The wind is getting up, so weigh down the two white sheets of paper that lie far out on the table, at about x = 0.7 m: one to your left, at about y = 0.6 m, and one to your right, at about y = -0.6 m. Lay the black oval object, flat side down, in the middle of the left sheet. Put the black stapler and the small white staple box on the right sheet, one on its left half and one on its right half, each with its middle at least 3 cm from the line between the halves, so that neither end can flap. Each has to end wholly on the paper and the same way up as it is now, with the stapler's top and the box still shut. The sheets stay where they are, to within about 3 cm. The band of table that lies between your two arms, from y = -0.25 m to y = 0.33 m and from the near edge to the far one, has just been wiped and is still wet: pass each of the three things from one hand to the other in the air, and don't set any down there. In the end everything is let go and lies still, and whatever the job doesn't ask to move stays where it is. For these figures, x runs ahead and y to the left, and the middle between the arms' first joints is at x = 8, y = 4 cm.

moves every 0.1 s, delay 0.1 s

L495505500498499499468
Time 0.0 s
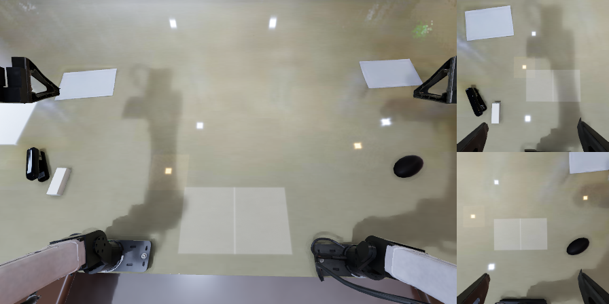C567 R592564304501589546600500498092 L412564306498588548600502500092

L489510499497497499468
L480519498494495498485
L474524499492494497500
L471527500492494497500
L471528500492495496500
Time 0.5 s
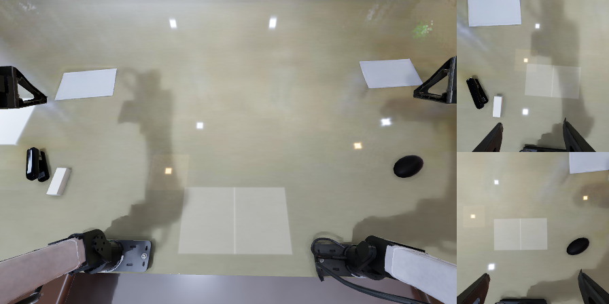C567 R592564304501589546600500498092 L405570305496591541600501509061

L472527500493495496500
L471526501493495497500
L471526501493495497500
L470527501493495497500
L470527501492494497500
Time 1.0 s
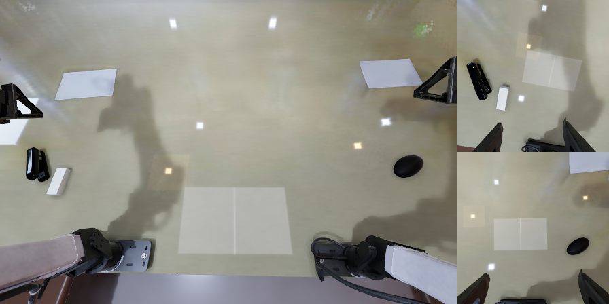C567 R592564304501589546600500498092 L392582304496596528598498520061

L470527500492494497500
L468527500492494497500
L466527499492494498500
L465526500492493499500
L465524501493493499500
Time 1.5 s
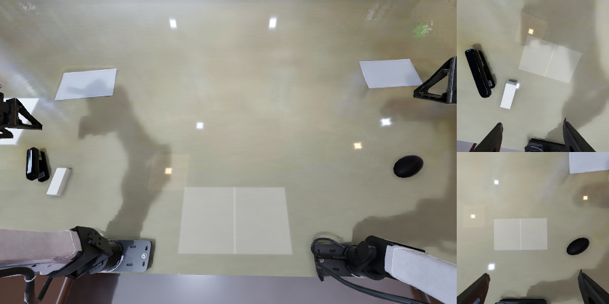C567 R592564304501589546600500498092 L381595302502599514595494531061

L463522501494493500500
L461520502494493501500
L461519503494493501500
L461520503493493501500
L461521502493492501500
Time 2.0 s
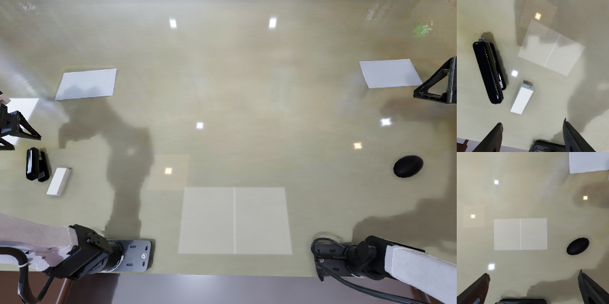C567 R592564304501589546600500498092 L368607301506600502591494542061

L464520500493492500500
L473513500495494501500
L476509500496494501500
L479507501496494502500
L478508501497494502500
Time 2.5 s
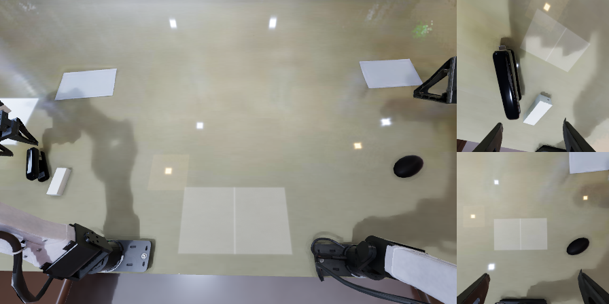C567 R592564304501589546600500498092 L358616301508600494588496548061

L481508499496495501500
L484505499497495501500
L485503500498496501500
L486503500498496501500
L486503500498496501500
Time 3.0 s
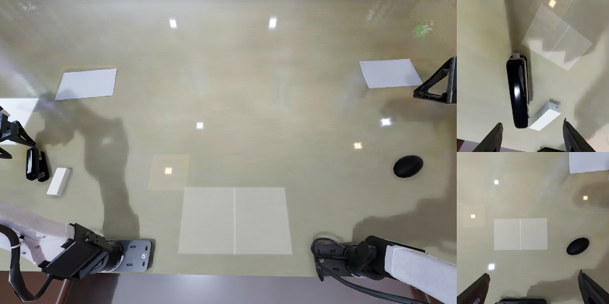C567 R592564304501589546600500498092 L354619301509599490585498552061

L486504500498496501500
L487503500498497501500
L489501500499497502500
L492500500500498502500
L493498501
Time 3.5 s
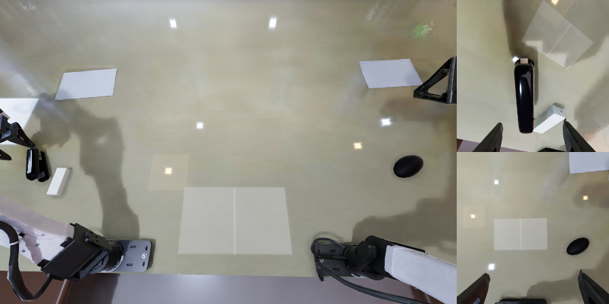C567 R592564304501589546600500498092 L351621301510599487584498554061

L493498501
L493498501
L493498501
L494499501
L496500501
L497500500
L499501500
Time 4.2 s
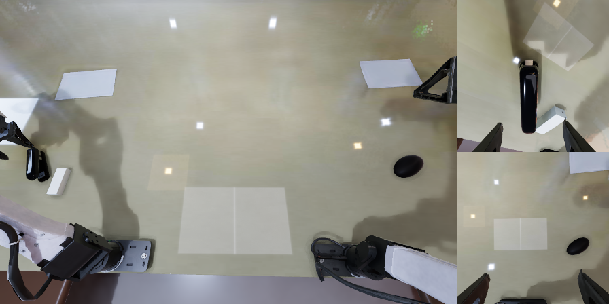C567 R592564304501589546600500498092 L350621301509599488584499555061

hold
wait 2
L499510500
L497520499
L498530497499501499500
L502534494497502497500
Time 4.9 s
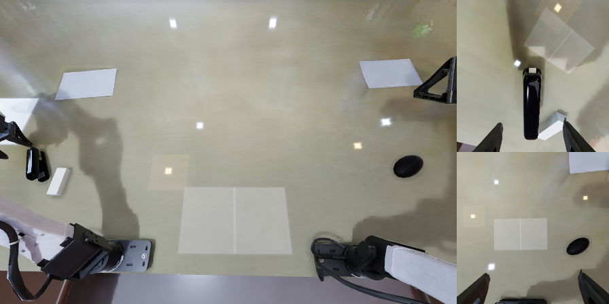C567 R592564304501589546600500498092 L348623302506599490583500555061

L504528493497502497500
L505523495498502497500
L505519495498502498500
L505519495498502498500
L506519495498502497500
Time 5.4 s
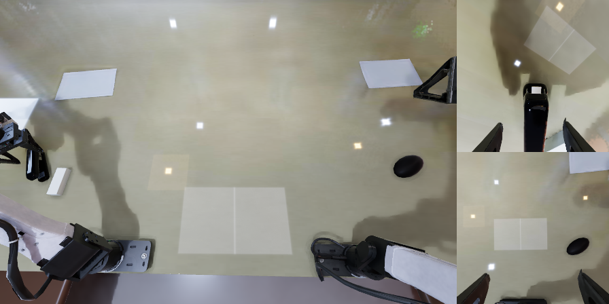C567 R592564304501589546600500498092 L347632302507599489583501556061

L506515495498502497500
L506514495498502498500
L505514496499502498500
L505515496499502498500
L506514495498502497500
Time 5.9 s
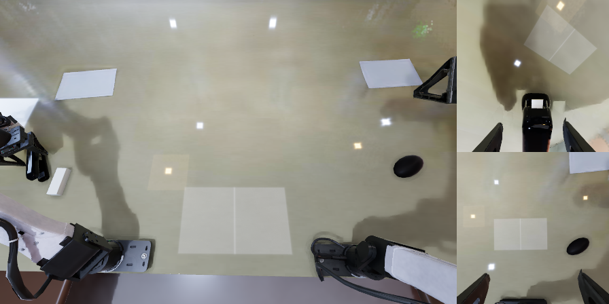C567 R592564304501589546600500498092 L347636301507599489583501556061

L507512495498502497500
L506510495498502497500
L506508496499502498500
L505507496
L506506496499502498500
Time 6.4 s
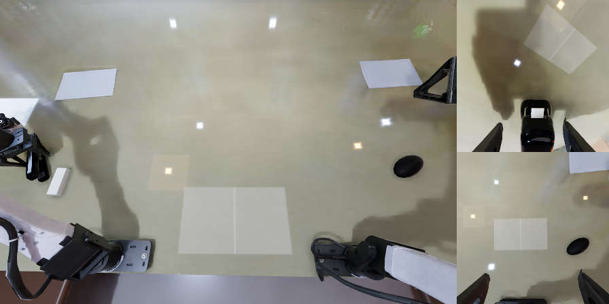C567 R592564304501589546600500498092 L347637301507599488583500556061

L505505496499502498500
L504504497
L502502499
hold
hold
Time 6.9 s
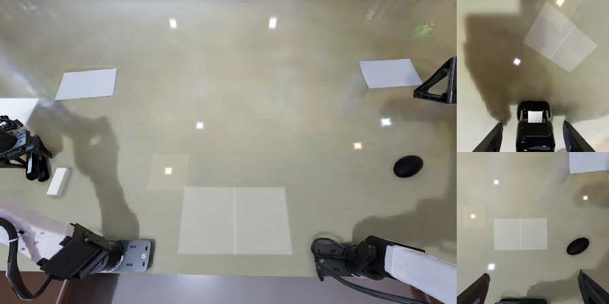C567 R592564304501589546600500498092 L348639300509599487584500555061

L501501499500500499460
L501501499500500499460
L501501499500500500480
L501500499500500500491
L501501499500500500491
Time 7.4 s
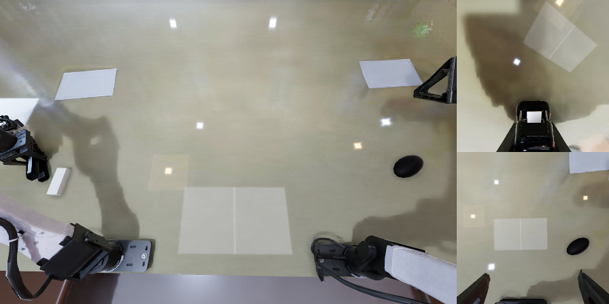C567 R592564304501589546600500498092 L348639300509599487584500554029

L501501499500500500491
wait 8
R496502500501499500468 L501494499
R492504500502498501468 L501486499
R485506500504496501485 L501473499500499500490
R478504500506494502500 L500459501
R473503498507494502500 L500449507503497503490
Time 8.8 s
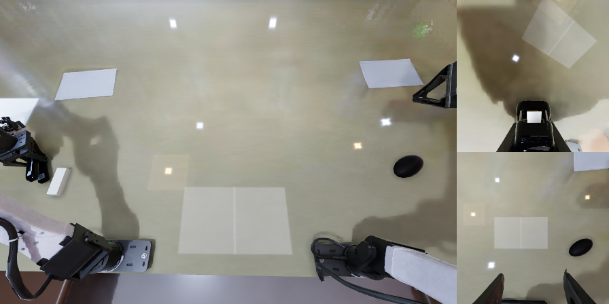C567 R590568304500589546600500501061 L351637299512598484584498554029

R473504498508494503500 L503445512505497506490
R472506498507494504500 L516450513505496506490
R473506498507495504500 L524452515506495507490
R472506499507494504500 L534461517506496506490
R473506498506495504500 L543472513504496504490
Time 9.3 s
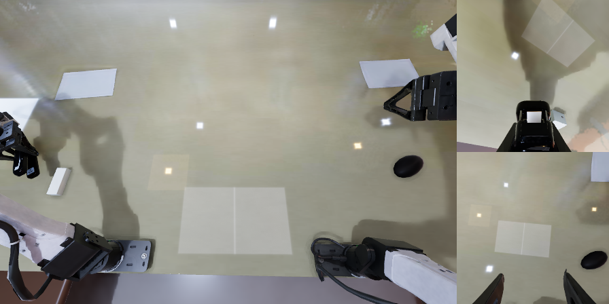C567 R580573305493585552599501510061 L355625300511598484583500556029

R473506498506495504500 L546480511503495502490
R473506498506495504500 L545483512503495502490
R474506498506495504500 L544483514504494503490
R475506498506495504500 L544483514505494503490
R476506499507495504500 L544483513505494503490
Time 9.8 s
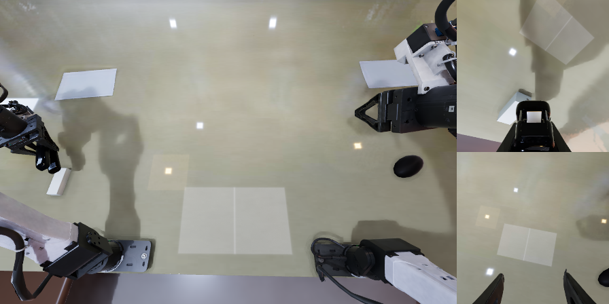C567 R569578305485581557598504520061 L373623302511598482582501557029

R476507498506495503500 L544483513505494503490
R476507498506495503500 L544484513505493502490
R476506498506495503500 L545485513505493502490
R477506498506496503500 L545486512505493502490
R478506498506496503500 L546485511505493501490
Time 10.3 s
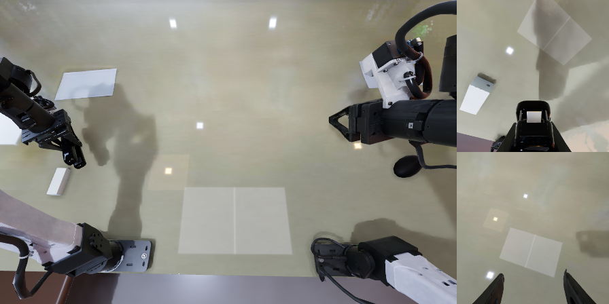C567 R558583305476576560595506530061 L389622305509598482581503559029

R479507499506496503500 L546485511505493501490
R479507499506497502500 L545486511505493501490
R479507499506496502500 L546486511505493501490
R479507499506497502500 L546486511505493500490
R480506500506497502500 L546486510505493500490
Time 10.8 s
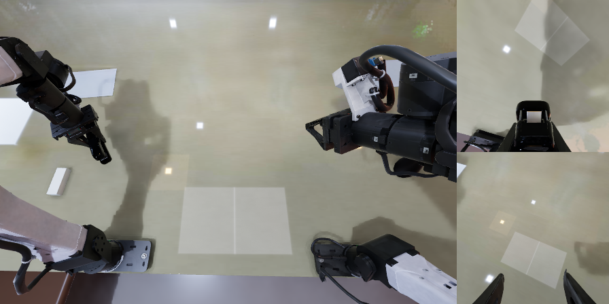C567 R548588305468571562592507540061 L407621308508598482580504560029

R480506500506497503500 L546487510505493500490
R480506500506497503500 L547487509504493500490
R479508499506496502500 L547486509504493499490
R479508499506496502500 L547486509505493499490
R479509500506496502500 L546486511505493499490
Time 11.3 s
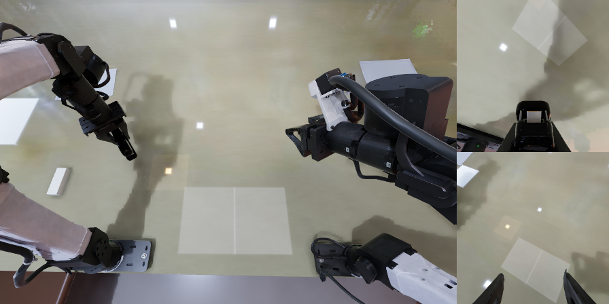C567 R538592305460565564588507548061 L424621310507598482578505562029

R480510500505496502500 L547486513505493499490
R479512500504496501500 L547485514505493499490
R479512500504496501500 L548486516505493498490
R479512501504496501500 L548489515504493498490
R479512501504496501500 L549491514503493498490
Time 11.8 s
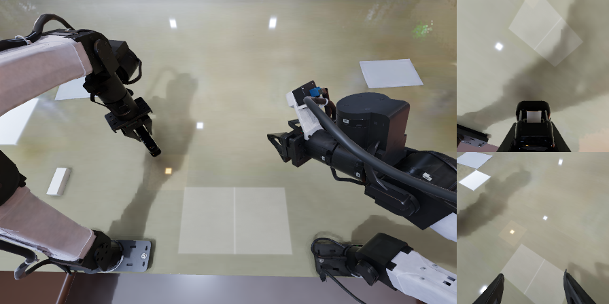C567 R528596305452558565583506556061 L440620313506599485576505564029

R479513500504496501500 L549490513503493498490
R478513500504496501500 L550489513503493498490
R479513500505496501500 L550489513503493498490
R479513500505496501500 L550489512503493498490
R479513499505495500500 L549489510502493498490
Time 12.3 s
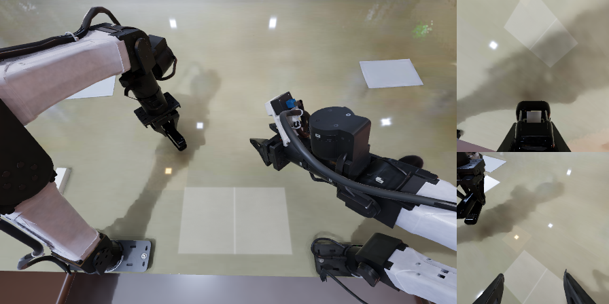C567 R518601305445552565578505563061 L458620317506599487574504567029

R479513500504495500500 L549489508501493498490
R480512500504495500500 L547489507501494498490
R486509499503497500500 L536489505501495497490
R488508498503497499500 L531489504501495497490
R488505499504497500500 L527488504501495498490
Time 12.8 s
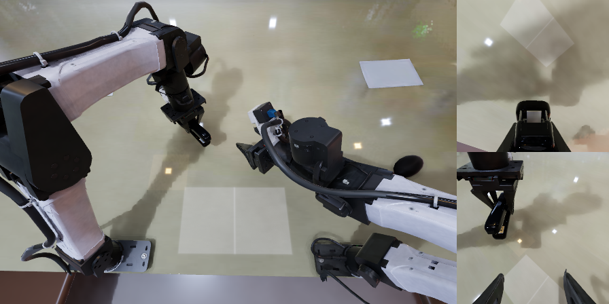C567 R510606305439548563573503568061 L473620320506599487572504569029

R489505500504497500500 L528489504502496498490
R491506500503498499500 L527490502501497498490
R492504499 L523490502501497498490
R493502499502498500500 L520489502501497497490
R494501501503499500500 L519489501501498497490
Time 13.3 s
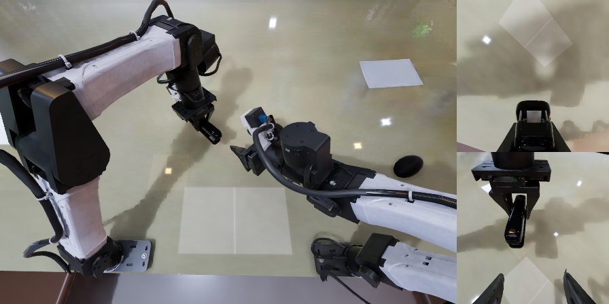C567 R507608305437546562571502571061 L479620322506599488570505571029

R494501501 L519489500501498497490
R494503499502498500500 L520489500501498497490
R494502499 L519490500501498498490
R496501499 L516489500
R496501498 L513490499
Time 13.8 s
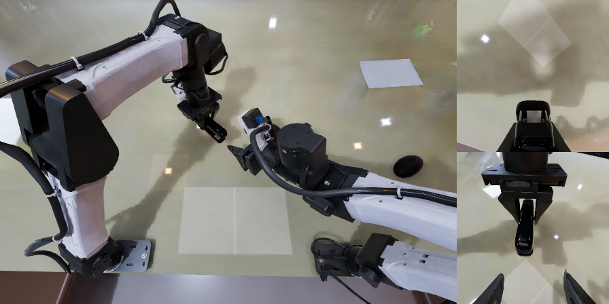C567 R505609305436544562570501571061 L483620322506599488569504572029

R497500499 L511489499
R497500499 L510489499
R497499499 L510490499
R497499499 L510490499
R498499499 L509491499
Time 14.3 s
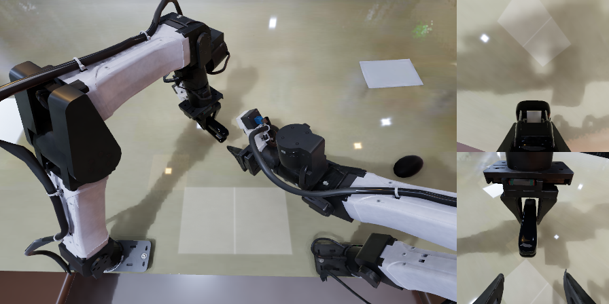C567 R504609305435544562570501572061 L484619322507599488569504572029

L506494499
L503497499
hold
hold
hold
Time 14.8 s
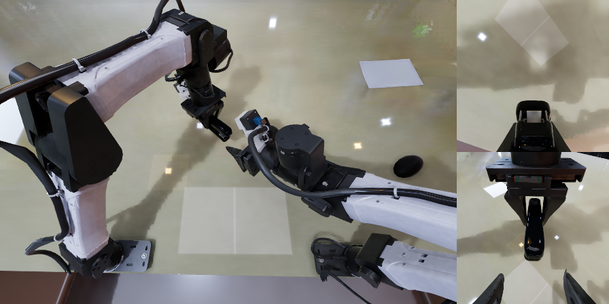C567 R504609305435544562569501572061 L486618322508599489568503573029

R494504507
R487508513
R482511519
R478503523
R480492520503501503500
R483491518503500502500
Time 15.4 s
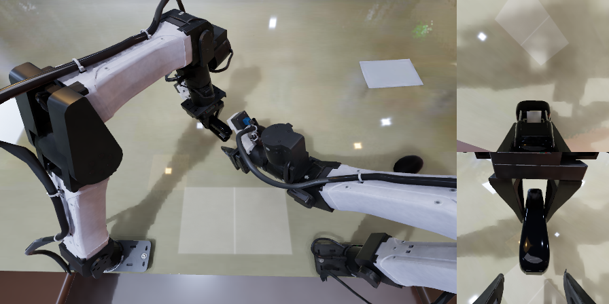C567 R500616309436547561569501572061 L486618322508599489568503573029

R484492517503500502500
R483492517503500503500
R485493515502501503500
R488492512502501502500
R489490512502501502500
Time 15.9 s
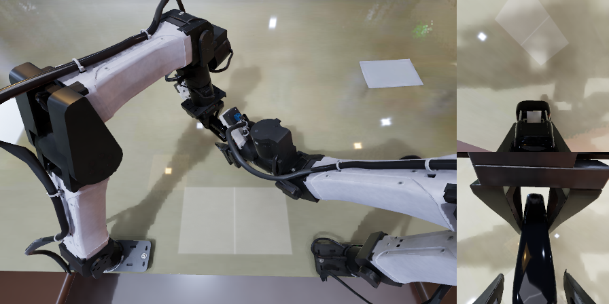C567 R496618313436547561569500572061 L486618322508599489568503573029

R489490513502500503500
R489491513502500503500
R489492513502500503500
R489491512502500503500
R491489510502500503500
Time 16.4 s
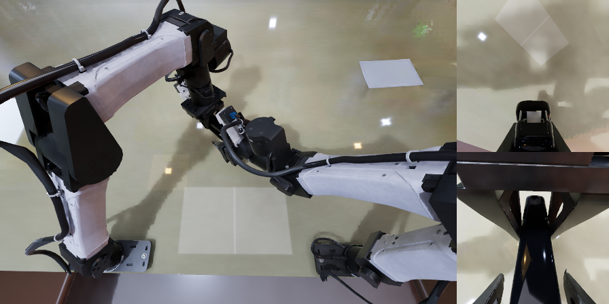C567 R493620315436547561569500572061 L486618322508599489568503573029

R493489509502500503500
R494488508502500503500
R494488508502500503500
R494488508502500502500
R494488508502500502500
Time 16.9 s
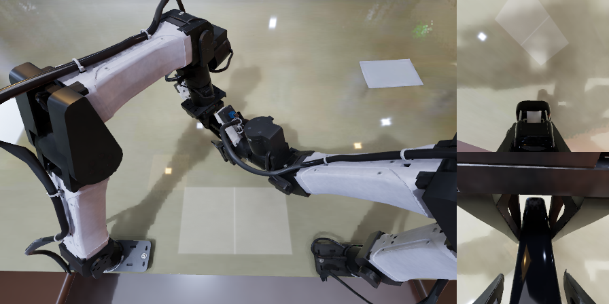C567 R493619316436546561569500572061 L486618322508599489568503573029

R495491506
R499497503
hold
hold
hold
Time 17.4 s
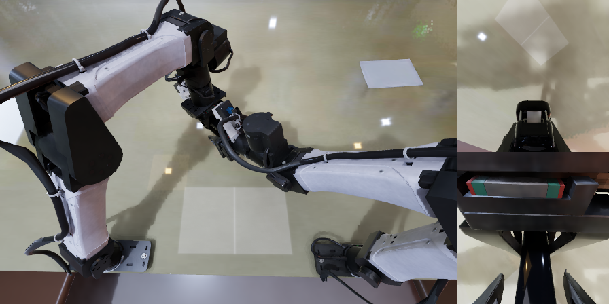C567 R491616317435544562569500572061 L486618322508599489568503573029

R499500500500500500460
R500501500500500500460
R500501500500500500481
R500501500499500500491
R500501500500500500491
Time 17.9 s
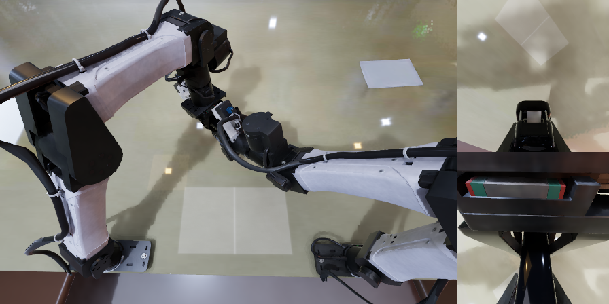C567 R491617317435544562569500572029 L486618322508599489568503573029

R500500500500500500491
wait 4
L500500500500500500532
L500499500500500500532
L500500500500500500519
R499494501 L499502500
R499494501 L499503500
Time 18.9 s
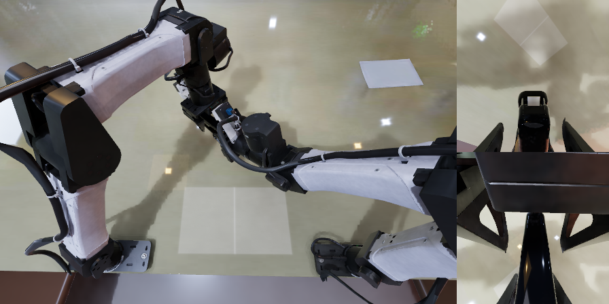C567 R491618317436546561569500572029 L486617322509599489568502573059

R499494500 L499503500
R504494495 L498499501
R510494491 L497496502
R521495481 L494488505
R530496472 L493482510
R537495476501502501490 L487482510502502499500
R540495485501504502490 L480486509502503499500
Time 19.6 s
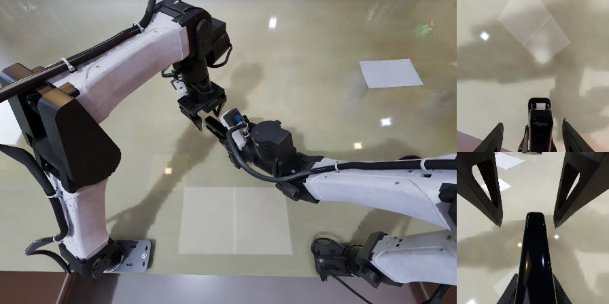C567 R497618311436546562569500572029 L485613321508599488569504572059

R543498499500507501490 L473492505501504499500
R545500509500510500490 L470494501502506499500
R543501514500510500490 L468499496502507499500
R542503514500509500490 L468503496501508499500
R542503514500509500490 L468505496501508500500
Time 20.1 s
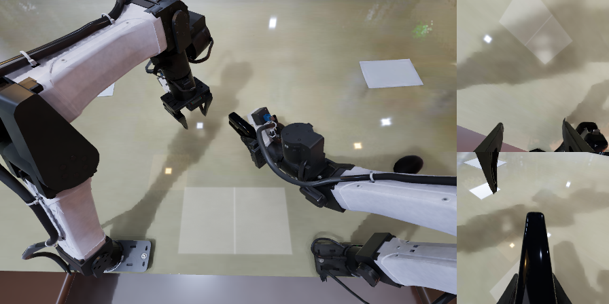C567 R513617314444545570577499563029 L475610319508599487572504569059

R541502514500509501490 L469505497501508500500
R540501514500508501490 L469505496501508500500
R540501514500508501490 L469504496502508500500
R540502513500508500490 L468505496502508500500
R539502512500508500490 L467505496502508500500
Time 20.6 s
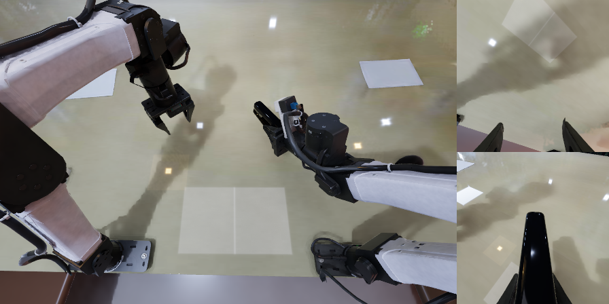C567 R530618324455545577586500550029 L464611315508599485578503563059

R538502512500508500490 L467505497502508501500
R538503512500508500490 L467506497502508501500
R538504513500508500490 L467506497502508501500
R538505515499508500490 L466506496501508501500
R537507516499508500490 L466506496501509502500
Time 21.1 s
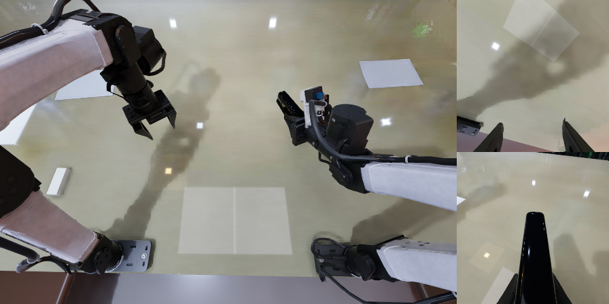C567 R547618331467544584593499537029 L453613312509598485582502557059

R536505518499508500490 L466506496502509502500
R535501521500508501490 L466507496502509502500
R535499522501508501490 L465506495502509502500
R536500522501508501490 L465506495502509502500
R536501521501508500490 L466507495501509502500
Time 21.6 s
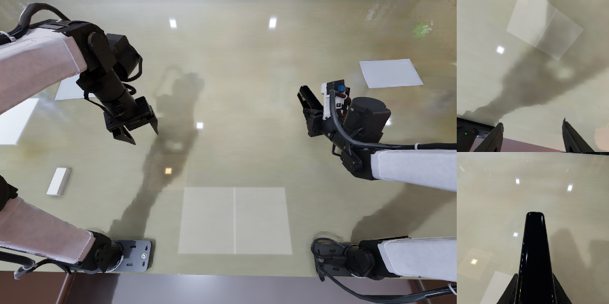C567 R563620339479545587597500523029 L441614308508598484587501549059

R536500522501508500490 L466507495501509502500
R536500522501508500490 L466507495501509502500
R537500522501508501490 L465507494501509502500
R538501521501509501490 L465506494501509502500
R538501521500509500490 L466507494501509502500
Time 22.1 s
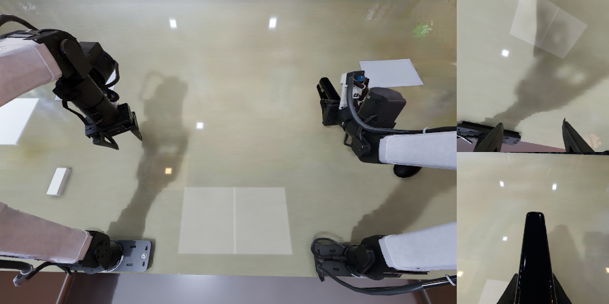C567 R579620348491545589600500510029 L430615305507598484591500542059

R538501521500509500490 L466507494501509502500
R539501521500510500490 L466507493501510502500
R540504520500510501490 L465507493501510502500
R541506519499511501490 L466507492501510502500
R542506519499511501490 L466507492500510502500
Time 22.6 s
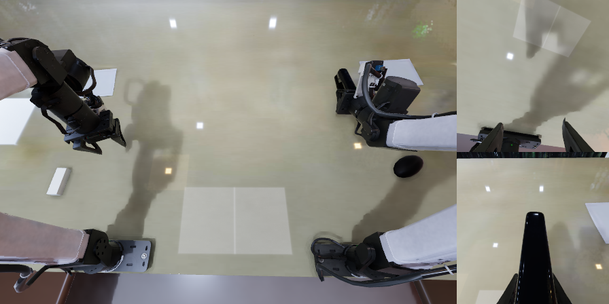C567 R594620357502543590600500498029 L418617302506599485594499535059

R542504519499512501490 L466506492500509502500
R543504520499513501490 L466507492500509502500
R544504519499513501490 L466507492500509502500
R545505519499514501490 L466507491500510502500
R546505518499514501490 L466507491500510502500
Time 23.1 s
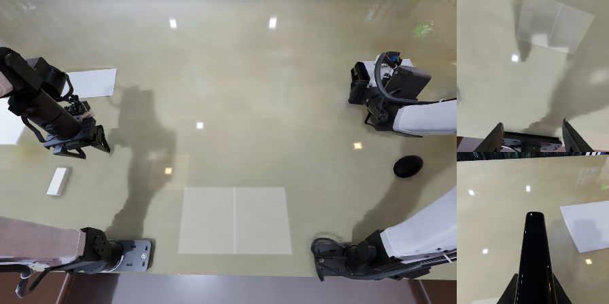C567 R609621366513544589599499485029 L407619298505599485596499527059

R546505518500514501490 L466506490500510501500
R546504518500514501490 L466506490500510501500
R546505518500514501490 L466507490500510501500
R546505517500514501490 L467508490499510502500
R546505517500514501490 L467508489499510502500
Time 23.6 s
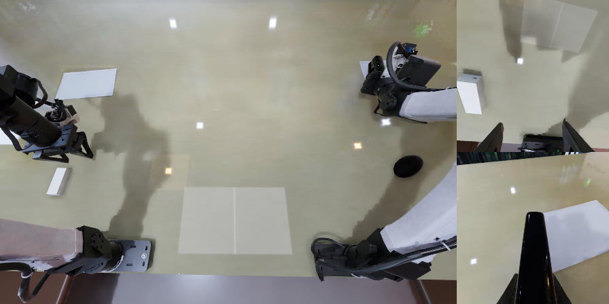C567 R626622374526544586596499471029 L395619295504599486598498518059

R546505516499514501490 L467510489498510501500
R546505517500514501490 L467511488497509501500
R546504517500515501490 L467512488497509500500
R544505515500514501490 L468512490497509500500
R534504509500511500490 L475510493497508500500
